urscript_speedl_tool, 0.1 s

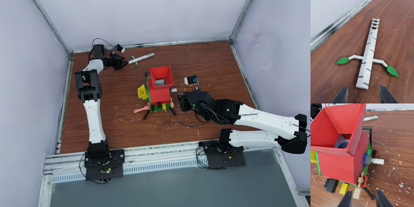R 109 706 407, -42 54 73, 91 21 36, 28. L -218 893 778, 68 52 52, 60 1 -80, 38. Camera 936, -2 89 46, 100 2 0

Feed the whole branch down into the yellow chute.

speedl(in_tool([0.000, 0.000, 0.000, 0.00, 0.00, 0.00]), a=5) # right
rq_move(172) # right
speedl(in_tool([0.004, -0.002, -0.002, 0.02, 0.01, 0.01]), a=5) # left
rq_move(142) # left
